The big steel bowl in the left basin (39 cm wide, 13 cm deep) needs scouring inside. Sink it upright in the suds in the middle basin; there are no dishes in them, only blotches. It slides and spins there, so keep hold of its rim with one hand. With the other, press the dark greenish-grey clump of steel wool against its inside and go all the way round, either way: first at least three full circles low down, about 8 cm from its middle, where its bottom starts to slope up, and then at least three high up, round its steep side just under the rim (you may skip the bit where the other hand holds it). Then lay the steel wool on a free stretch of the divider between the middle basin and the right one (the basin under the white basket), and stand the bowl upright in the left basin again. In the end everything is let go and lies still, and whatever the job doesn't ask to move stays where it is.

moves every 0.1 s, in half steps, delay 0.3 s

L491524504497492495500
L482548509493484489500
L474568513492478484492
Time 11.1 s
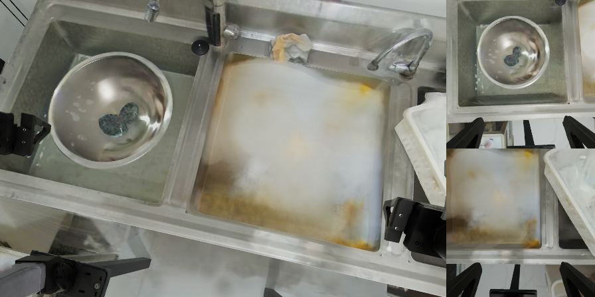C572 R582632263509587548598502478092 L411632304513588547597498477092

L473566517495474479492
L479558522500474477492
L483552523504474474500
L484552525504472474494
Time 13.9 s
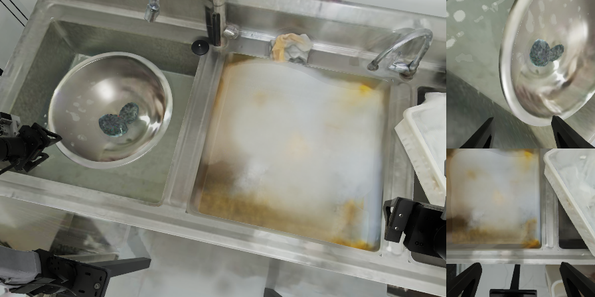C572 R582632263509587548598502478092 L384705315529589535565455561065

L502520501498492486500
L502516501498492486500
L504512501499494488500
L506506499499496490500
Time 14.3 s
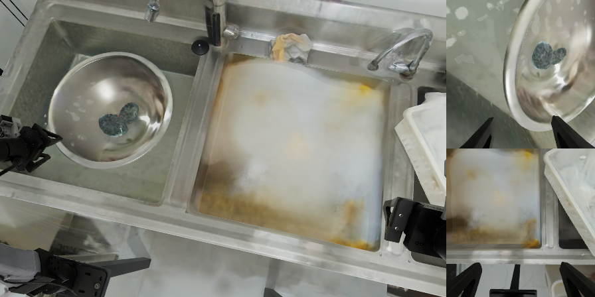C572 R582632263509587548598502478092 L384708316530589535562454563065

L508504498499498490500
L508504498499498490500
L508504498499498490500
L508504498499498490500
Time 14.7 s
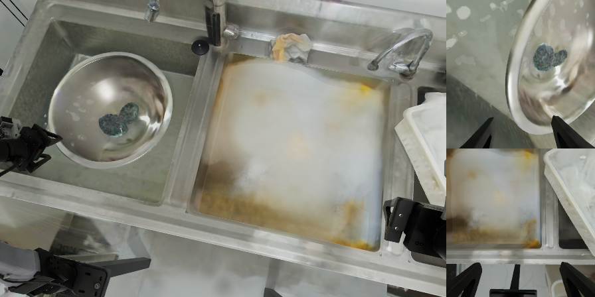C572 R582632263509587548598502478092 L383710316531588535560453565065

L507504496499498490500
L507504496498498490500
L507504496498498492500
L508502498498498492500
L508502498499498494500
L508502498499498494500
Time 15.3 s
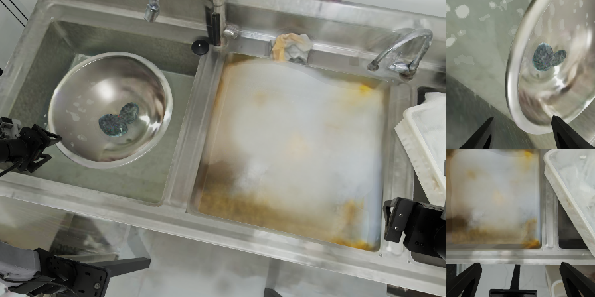C572 R582632263509587548598502478092 L383710316532588536559452565065

L507502496499500494500
L508502498499500494500
L508502498499500494500
L508502498499500494500
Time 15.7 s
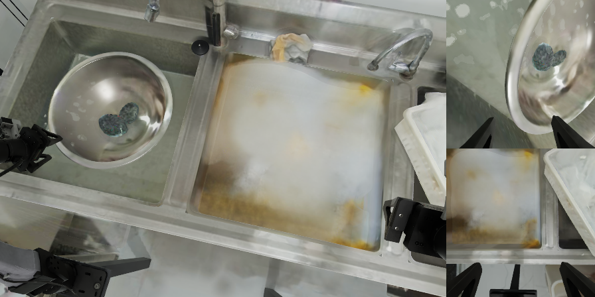C572 R582632263509587548598502478092 L383710316532588536559452566065

L508502498499500494500
L508502498499500494500
L505502497
L503500497
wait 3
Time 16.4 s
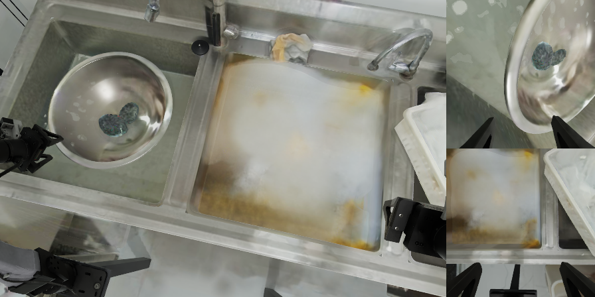C572 R582632263509587548598502478092 L384710316533587535558452565065

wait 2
L502524510
L506548523
L510562530
L509558537505500503500
L511548543510502506500
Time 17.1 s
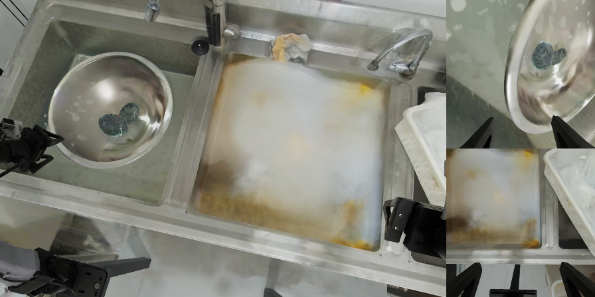C572 R582632263509587548598502478092 L384712316534587534557452567065

L513546542510502506500
L513550536510500506500
L515552533508500506500
L509534527508500506460
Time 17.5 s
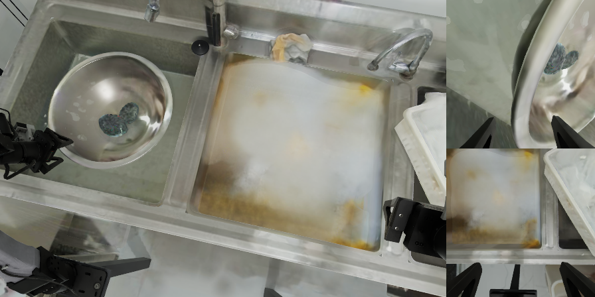C572 R582632263509587548598502478092 L385723318536588532555452568065

L505518519506502507460
L502504514506502507460
L502502510506502507474
L502500510503498505481
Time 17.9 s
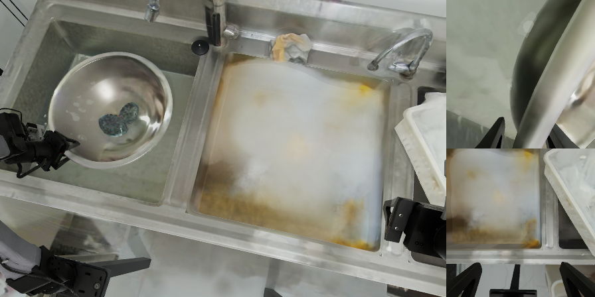C572 R582632263509587548598502478092 L387730321536587534555451568035

L500502508503500505481
L500500508503498503482
L500500508
L500500508
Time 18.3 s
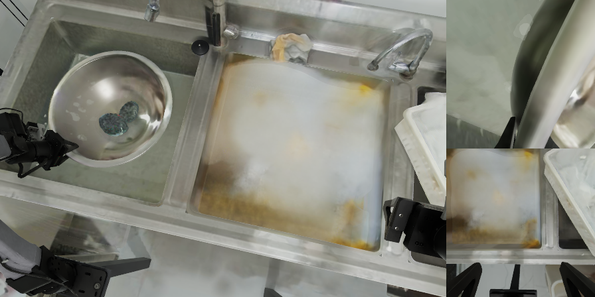C572 R582632263509587548598502478092 L387730322536587534556451566019

L500500508
L500500508
L500500508
L500500506
L502482514507500502490
L503464520512500499490
L505446526517502496490
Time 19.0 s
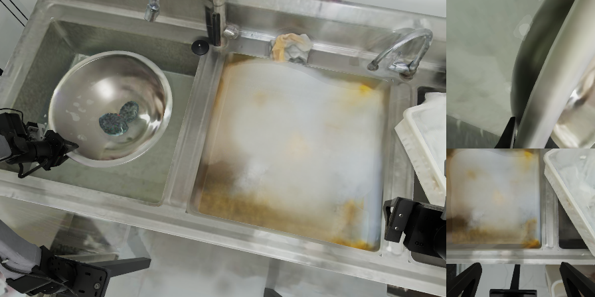C572 R582632263509587548598502478092 L387730322535587535556451566019

L506430531523504494490
L506430531523504494490
L506432531523504494490
L505432536523504494490
L505434536523506494490
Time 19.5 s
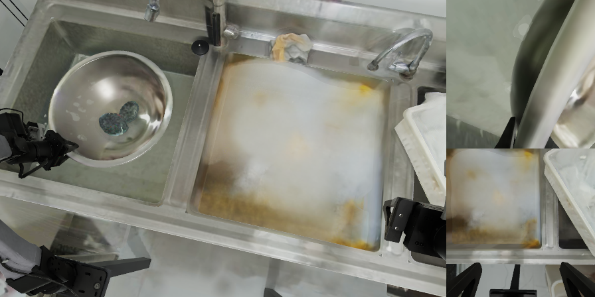C572 R582632263509587548598502478092 L388730322535587535556451566019

L505434536525506494490
L505434536525506494490
L507434535523506494490
L507434535523506494490
L508434537525506494490
L505434536525506494490
R501526496494502501500 L505434536523506494490
R504550491488506503500 L507434535523506494490
R507574486483508504494 L508432537525506494490
R508574483485510504494 L505434536525506494490
R510568483488512501493 L505434536525506494490
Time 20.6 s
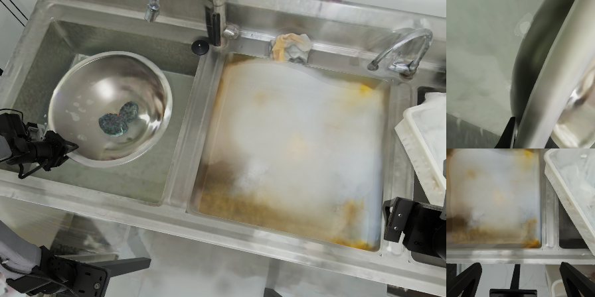C572 R582634263508589546598502478092 L388730322535587535556451567019

R514566482487514499500 L507434535523506494490
R516564481489514499495 L508434537523506494490
R518566481487514499500 L508434537525506494490
R518568481487514499500 L505434536525506494490
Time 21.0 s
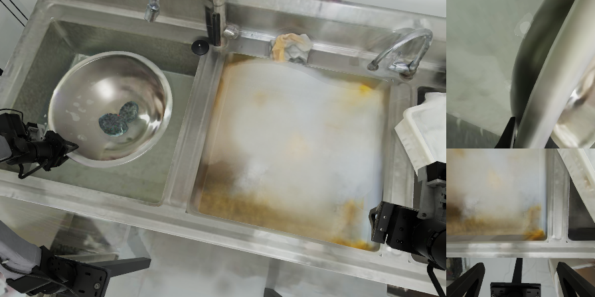C572 R582649261504594534597505476084 L388730322535587535556451567019

R516568483487514497500 L505434536523506494490
R515544488491510496500 L508434537525506494490
R514542488491510496500 L507434535525506494490
R514542490491510498500 L507434535523506494490
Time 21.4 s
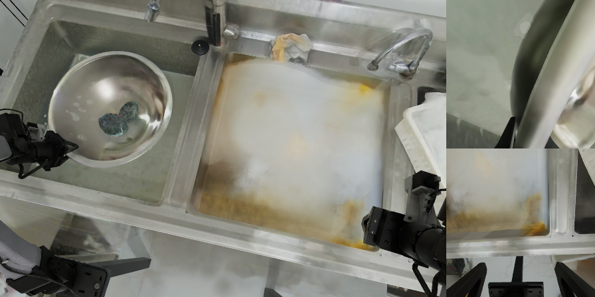C572 R583662258503597525596505471081 L388730322535587535556451567019

R513550484487510499500 L507434535525506494490
R513538486487510499500 L508434537525506494490
R512532489489508499500 L505434536525506494490
R512530489490508501500 L506434538525506494490
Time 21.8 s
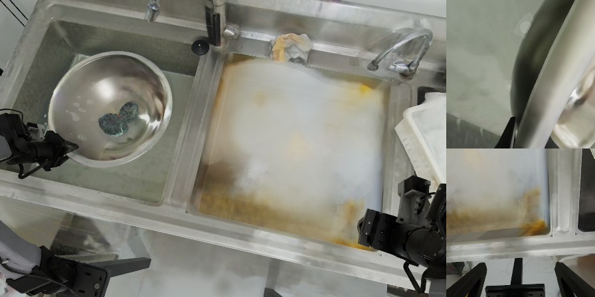C572 R583669257504598521595503469081 L388730322535587535556451567019

R509532485490508501500 L508434537525506494490
R509530485490508501500 L508434537525506494490
R507528486489506499500 L508434537525506494490
R507526486489506499500 L506434538525506494490
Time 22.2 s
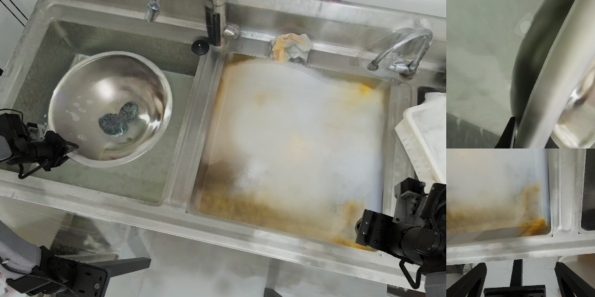C572 R584672256504598518594503467081 L388730322535587535556451567019

R507526486490506501500 L506434538525506494490
R507522486490506501500 L506434538525506494490
R505516486492506500500 L508434537525506494490
R505512486494506500500 L508434537525506494490
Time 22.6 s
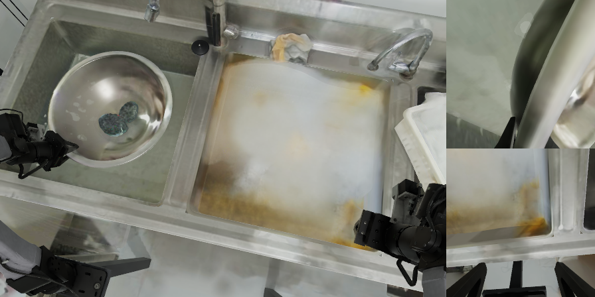C572 R585676256503599516594502466081 L388730322535587535556451567019

R502512485494506500500 L508436537525506494490
R502510485494504500500 L508436539525506494490
R502508485494504500500 L508436539525508494490
R503506487494504500500 L508436539525508494490
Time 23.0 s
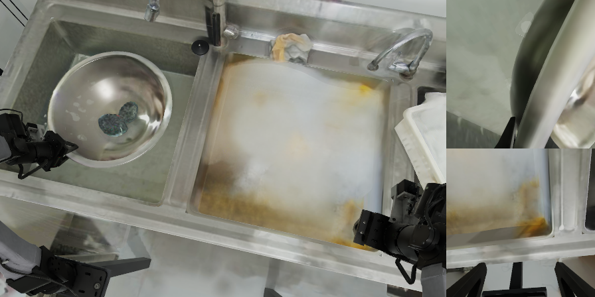C572 R585678256503599515594502465081 L388730321534587535556451567019

R503506487494504500500 L508436539525506494490
R503506487494504500500 L508436539525508494490
R505506486494504500500 L508438539525508494490
R503506487494504500500 L506438540525506494490
R503506487494504500500 L508438539525506494490
R501506487494504500500 L508438539525508494490
R501506487494504500500 L506438540525508494490
R501506487494504500500 L506438540525506494490
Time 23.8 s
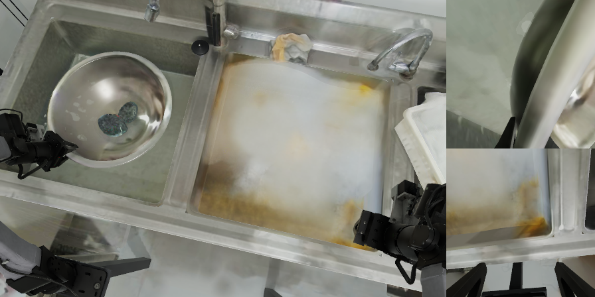C572 R585678256503599514593502465081 L388730321534587535556452567019

R501506487494502500500 L508438539525508494490
R501506487494502500500 L508438539525508494490
R499506488494502501500 L508438539525508494490
R497506488 L508438539525508494490
R497506488 L508438539525508494490
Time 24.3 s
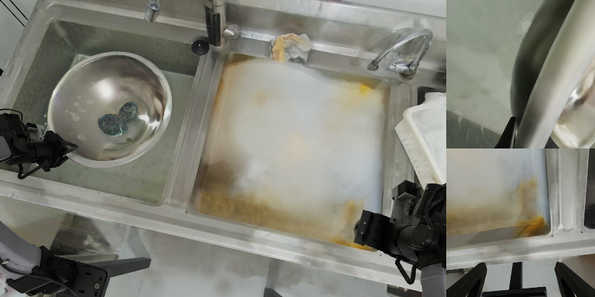C572 R585678255504599514593501464081 L388730321534587535556452567019

R498506490 L509440541525506492490
R499506490 L509446543527508491490
R498506490 L511452545528508489490
R498506490 L513458544526508489490
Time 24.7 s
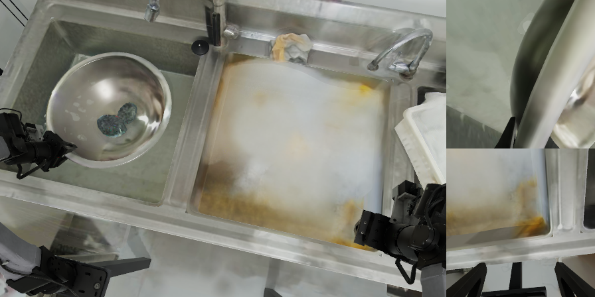C572 R585678255504599514593501464081 L387728320533588534556453568019

R498506490 L515458542526508489490
R498506490 L515458542526508489490
R498506490 L521430534524510488490
R499506490 L529402524521510486490
R500504492 L528398522521510486490
R500502494 L529390517521510484490
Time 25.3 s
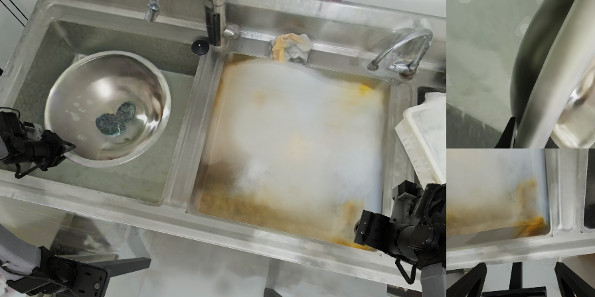C572 R585678255504599514593501464081 L387727321532588534556453568019

R499502494 L532392510516510483490
R499502494 L536392503512512482490
R499500494 L531384498512514482490
R499500494 L526378504514516484490
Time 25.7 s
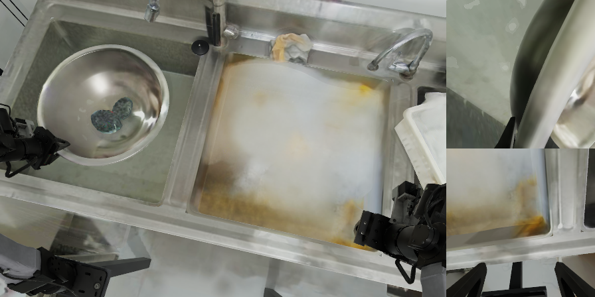C572 R586678255504599513593501463081 L387718319532588535557453568019

R499500494 L519374510517518487490
R499500494 L517370508519520487490
R499500494 L513372501519520487490
R499500494 L513378495517518487490
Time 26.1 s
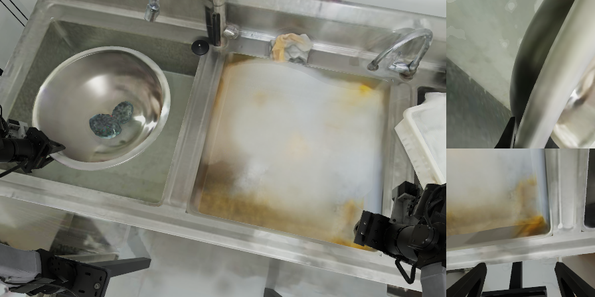C572 R586679255504599513593501463081 L390705313534590529557456570019

R499500494 L519380485514520484490
R499500494 L526382479513522484490
R499500496 L529384476510524483490
L538386470510524483490
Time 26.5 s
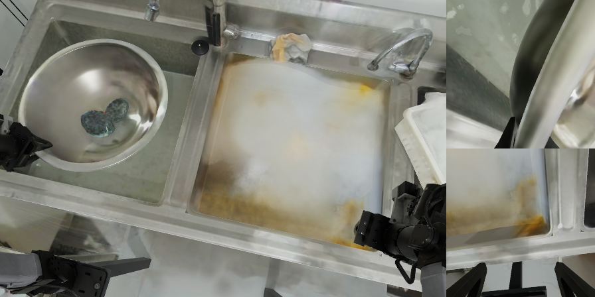C572 R586679255504599513593501463081 L389691310534590527560457567019

L544388464508526482490
L548394461508524482490
L567406456505526480490
L583420454507526480490
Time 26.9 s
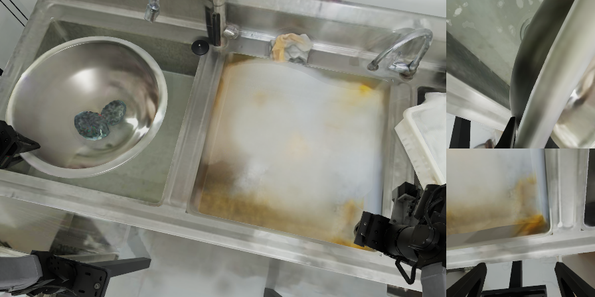C572 R586679254504599512593501463081 L389678305536590524566458562019

L592430456505524480490
L608444462507526480490
L619458465505526478490
L619472465502522477490
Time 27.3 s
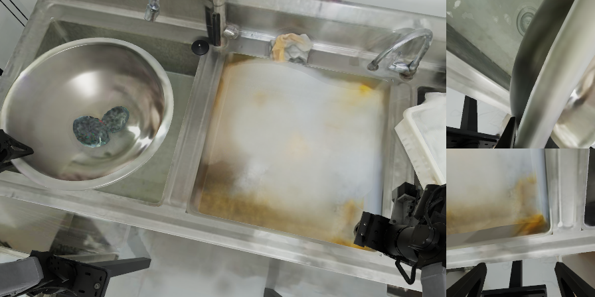C572 R585679254504599512593501463081 L393668298536591521571459557019

L619480472500514477490
L616484478498508478490
L611482488501504479490
L608480503505502480490
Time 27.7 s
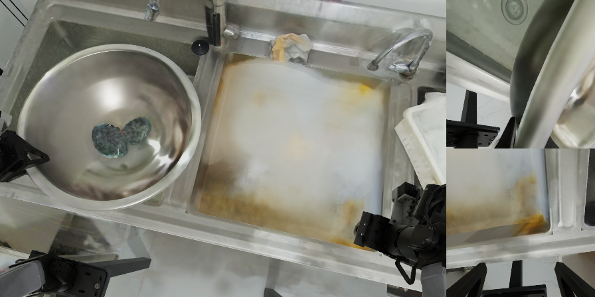C572 R585679254504599512593501463081 L407663292537591519579458544019

L608478520512498482490
L605476533516496483490
L606474543520496482490
L608470551523494484490
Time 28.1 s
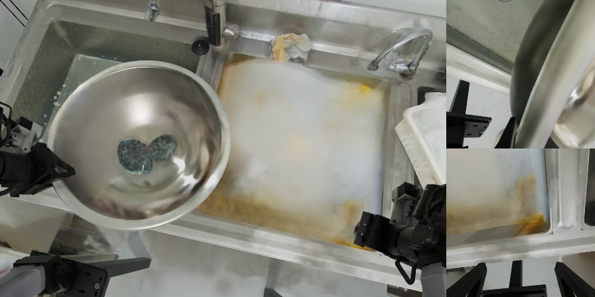C572 R585679254504599512593501463081 L420663286538591514582459541019

L608468557527494483490
L611466562529494482490
L616464567530492480490
L618464575532492479490
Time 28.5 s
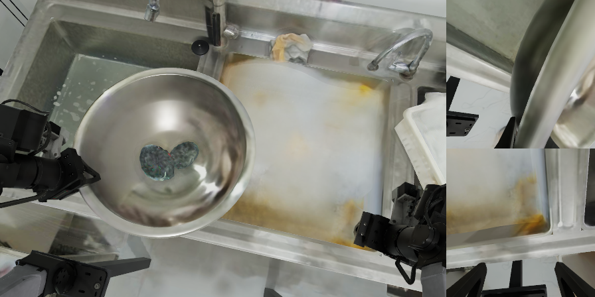C572 R585679254504599512593501463081 L434664283537592511583461541019

L624464582532490479490
L630460588533488477490
L606452591537488476490
L609440596541488473490
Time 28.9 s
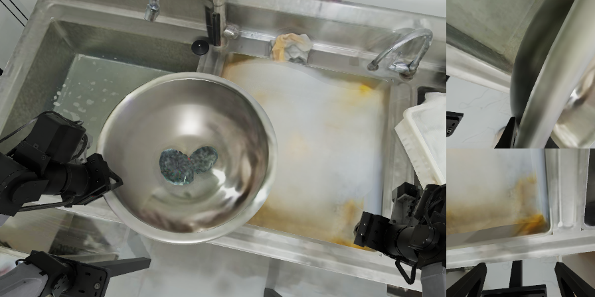C572 R585679254504599512593501463081 L447664281536592511584462540019

L593432598544490472490
L584430600546492472490
L604428599546492470490
L599426596546494470490
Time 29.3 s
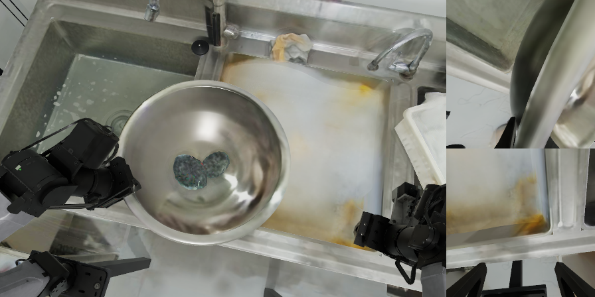C572 R585679254504599512593501463081 L455668279534594509584466543019

L593426596546496470490
L580426595546498470490
L603424595546494470490
L603424595546494470490
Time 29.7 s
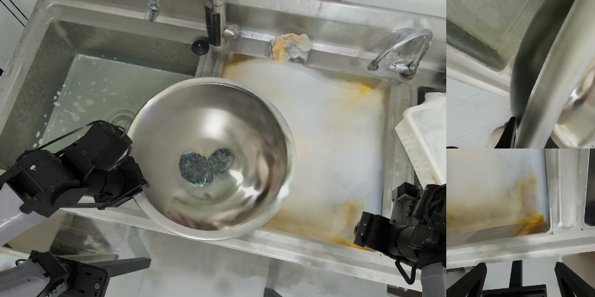C572 R585679254504599512593501463081 L459668280533594510583466545019

L599424596546496470490
L584422594547496467490
L601420596547494467490
L599420596547494467490
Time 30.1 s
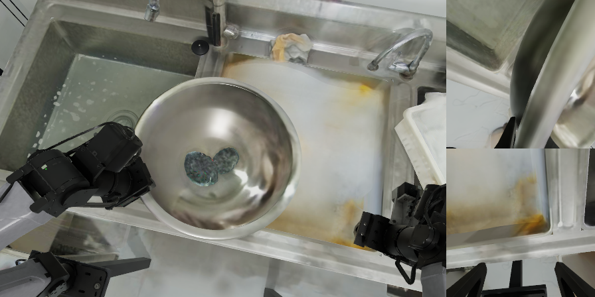C572 R585679254504599512593501463081 L463669280532594510583467545019

L597420597547496467490
L586420596547496467490
L580420595547496467490
L578420594547496467490
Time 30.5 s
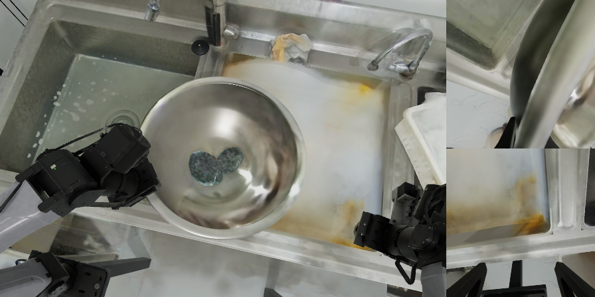C572 R585679254504599512593501463081 L465669281532594511582467546019

L607424594549494467490
L607424594549494467490
L605424595549496467490
L591420596547496465490
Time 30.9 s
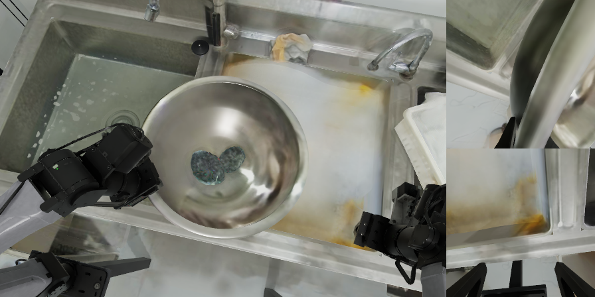C572 R585679254504599512593501463081 L466669281533594511582466546019

L583416598547494465490
L581416599547494465490
L581418597547494465490
L579420597547494465490
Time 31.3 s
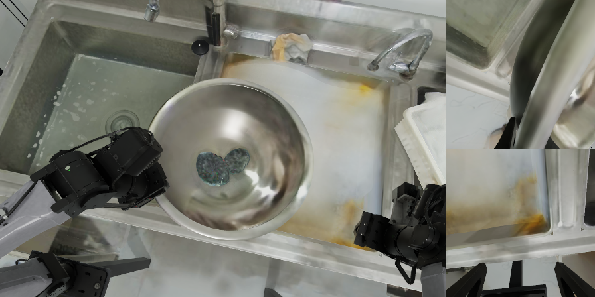C572 R585679254504599512593501463081 L469670280532594511583466545019

L578420596547494465490
L578420596547494465490
L578420596547494467490
L578420596547494467490
L578420596547494467490
L578420596547494467490
L500500500500500500490
L500500500
hold
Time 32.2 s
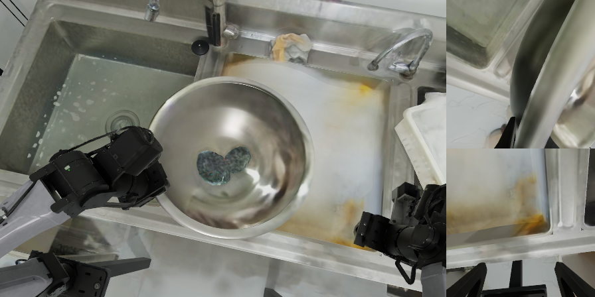C572 R585679254504599512593501463081 L470669281533594512582466545019

L508496506503500495490
L521490519510500489490
L532488527513500484490
L534486528514500484490
